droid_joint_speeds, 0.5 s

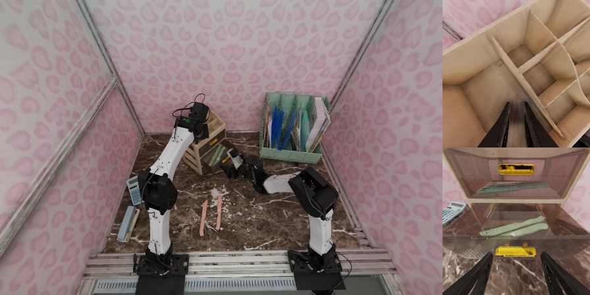R joints 36 116 58 41 -11 -4, 425 35 115, 66 70 -28, 73 -68 0, 75. L joints -19 118 124 -61 -17 -23, 502 177 244, 61 9 -79, 15 -99 0, 24. Camera -119 63 884, 64 0 -77, -1 -100 -1

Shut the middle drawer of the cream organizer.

[0.05, 0.37, 0.62, -0.25, 0.05, 0.01, 0.21, 0.00, 0.00, -0.01, 0.01, 0.00, 0.00, 0.76]
